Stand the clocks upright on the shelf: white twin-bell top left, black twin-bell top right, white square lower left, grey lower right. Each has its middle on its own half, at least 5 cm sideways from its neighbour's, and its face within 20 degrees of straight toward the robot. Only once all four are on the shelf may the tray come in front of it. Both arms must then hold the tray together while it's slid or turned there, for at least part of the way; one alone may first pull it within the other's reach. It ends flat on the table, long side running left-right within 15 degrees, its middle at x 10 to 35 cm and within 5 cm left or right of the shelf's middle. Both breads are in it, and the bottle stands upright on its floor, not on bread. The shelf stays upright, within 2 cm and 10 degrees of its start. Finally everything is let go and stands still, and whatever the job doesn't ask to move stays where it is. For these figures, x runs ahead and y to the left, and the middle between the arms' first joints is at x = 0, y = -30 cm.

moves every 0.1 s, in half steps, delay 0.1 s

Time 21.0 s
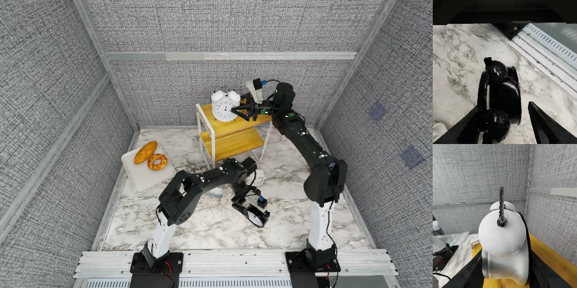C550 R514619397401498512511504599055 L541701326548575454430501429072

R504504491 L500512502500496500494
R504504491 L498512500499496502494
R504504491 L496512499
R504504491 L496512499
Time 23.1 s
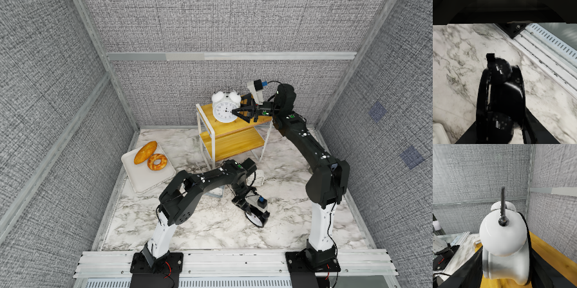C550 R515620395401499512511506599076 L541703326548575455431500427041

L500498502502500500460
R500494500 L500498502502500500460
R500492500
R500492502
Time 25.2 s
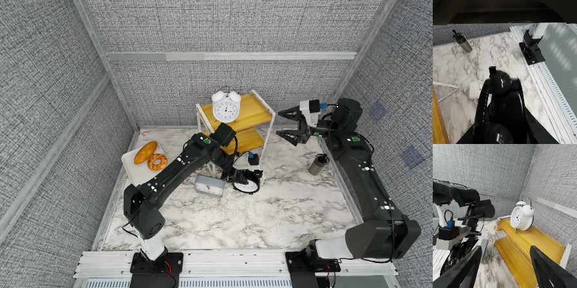C550 R551613362404504528527478594075 L529653340576563482476501403039

R524594369489514482500 L511442495492510467490
R508600381479506480500 L512456491496508476490
R500602391469502481500 L511462493499508480490
R499602428454500478500 L509466496500506482490
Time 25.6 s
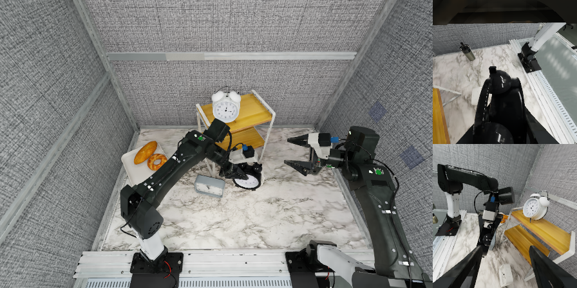C550 R554621339407512534530473592074 L529649340581554479476499403039

R499608453441500477500 L510466498502506483490
R501590479446500480500 L506472499501504485490
R499568488457500486500 L504478499502502489490
R500542490473500490500 L502484500502500493490
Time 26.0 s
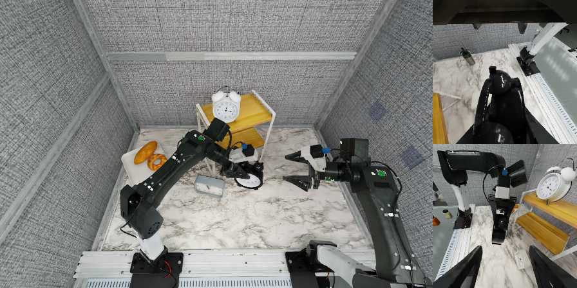C550 R554632332409527530529490595074 L530646340584550477474500404039

R500524492482500494500 L500488498
R499516496489500497500 L498494499
R500514498489500498500
R500514498491500498500 L500504500
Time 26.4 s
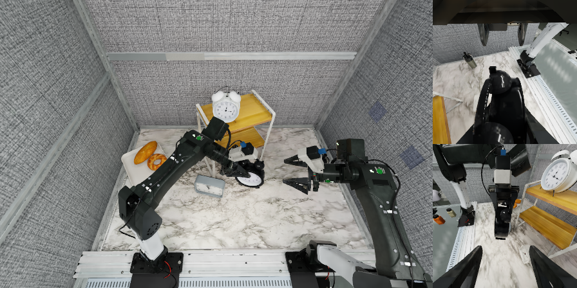C550 R555635331410532529529495596074 L531644340585547477474502404039

R498512499492500500500 L500506500
R498510500492500500500 L500506500
R498508500494500499500 L500506500
R500508502 L498506500
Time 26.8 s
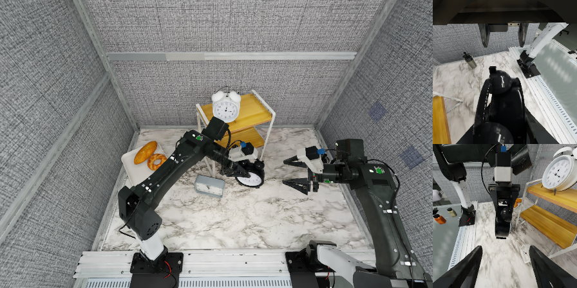C550 R554635331410533528528496596074 L531644340585547478474502404039

R500506500 L498506500
L500506500
L500506500
L498506500
R498504500499500502500 L498506500
R496506501499500504500 L500504500
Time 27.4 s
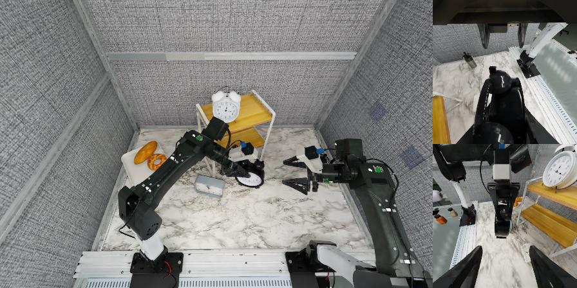C550 R554636331410533527528498596074 L530644340585547477474501404039

R492506500502500508500
R488504501507500511500
R484500500510500514500
R483494504510500516500
